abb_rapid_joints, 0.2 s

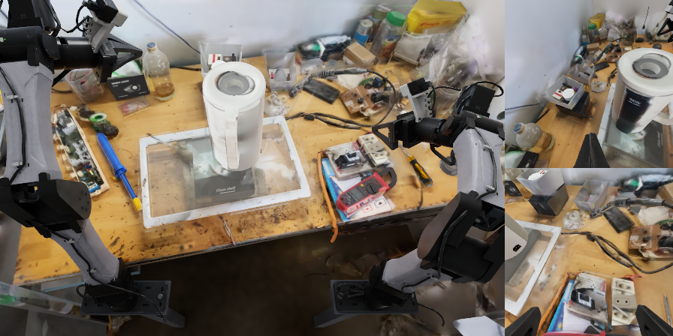R joints -25 88 75 -47 -45 -38, 379 -347 224, 62 51 -60, 51 -84 -19, 91. L joints 10 106 131 -73 56 50, 425 241 404, 50 -75 -43, -85 -51 -11, 0. Camera -127 9 903, 49 -1 -87, -1 -100 1
T_ROB_R: MoveAbsJ [-24.8,87.6,74.6,-46.5,-45.4,-37.8], vmax, fine, tool0;
T_ROB_R: g_MoveTo 91.4;
T_ROB_L: MoveAbsJ [9.8,106.3,130.8,-72.7,55.7,50.4], vmax, fine, tool0;
T_ROB_L: g_MoveTo 0.0;

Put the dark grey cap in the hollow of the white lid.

T_ROB_R: MoveAbsJ [-28.7,85.6,71.2,-40.0,-43.5,-39.1], vmax, fine, tool0;
T_ROB_R: g_MoveTo 91.9;
